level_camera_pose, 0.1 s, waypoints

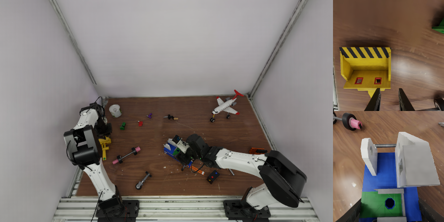R 37 800 367, -57 71 40, 58 1 81, 72. L -392 811 474, 0 100 -1, 96 0 27, 27. Camera 879, -3 77 64, 100 4 0
R509700342443571540558501581072 L402703369500600499596500527027

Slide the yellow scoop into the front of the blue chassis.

R509700342443572540559502581061 L402710369500600501596500527026
